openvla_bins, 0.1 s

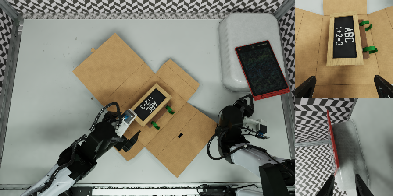R 374 5 806, 63 -61 47, -20 46 86, 33. L -68 91 764, 51 -35 79, 71 68 -16, 91. Camera 851, 1 -25 -97

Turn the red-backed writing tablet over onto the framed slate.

128 128 128 128 128 128 94 128 128 128 128 128 128 255
